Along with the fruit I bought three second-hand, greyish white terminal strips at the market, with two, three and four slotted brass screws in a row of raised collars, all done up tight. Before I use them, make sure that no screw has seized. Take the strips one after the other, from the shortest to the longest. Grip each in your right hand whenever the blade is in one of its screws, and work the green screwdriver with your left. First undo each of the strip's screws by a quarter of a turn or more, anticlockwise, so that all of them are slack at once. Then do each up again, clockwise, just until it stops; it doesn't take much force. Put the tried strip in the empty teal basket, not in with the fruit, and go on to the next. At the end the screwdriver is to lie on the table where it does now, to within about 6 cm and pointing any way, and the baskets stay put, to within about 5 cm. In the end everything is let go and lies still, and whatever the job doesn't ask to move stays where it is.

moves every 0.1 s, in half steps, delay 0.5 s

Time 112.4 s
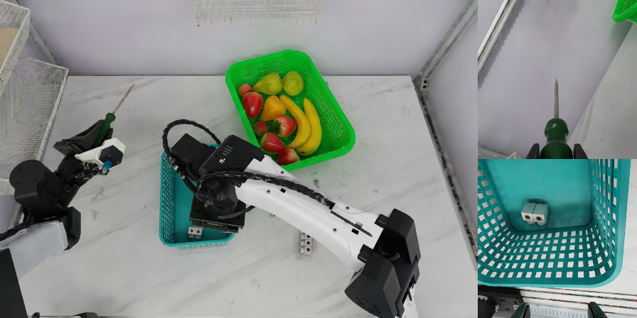C561 R485664297483598490598516491050 L426645348537503593546586479022

R540494560568486511500
R540500562569488508500
R539504564571490507500
R539506564571494507500
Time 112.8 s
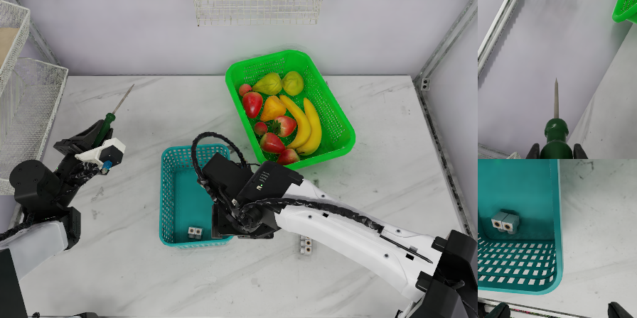C561 R497666297484598509599516505072 L426645348537503593546586479022

R516488560557496509500
R513488562557498509500
R510486560555500509500
R521498550552502508500
